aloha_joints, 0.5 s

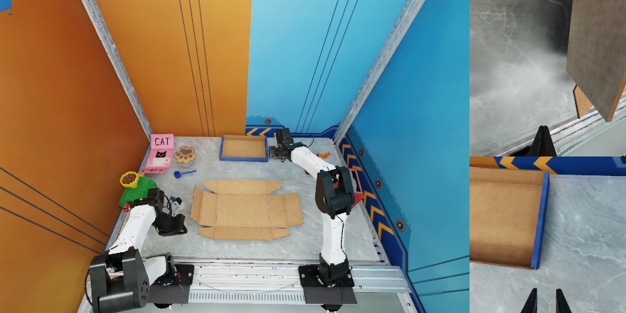R joints 16 123 99 -28 6 11, 543 -162 108, 62 8 -78, 7 -100 -5, 17. L joints 10 66 36 -65 27 10, 149 254 70, 1 -46 -89, 2 -89 46, 0. Camera -123 40 882, 64 1 -77, 1 -100 0
[0.182, 1.148, 0.636, -1.137, 0.476, 0.172, 0.00, 0.284, 2.151, 1.728, -0.488, 0.097, 0.199, 0.18]

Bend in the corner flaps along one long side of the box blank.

[0.192, 1.156, 0.665, -1.201, 0.550, 0.236, 0.00, 0.214, 1.717, 1.378, -0.841, -0.163, 0.158, 0.00]
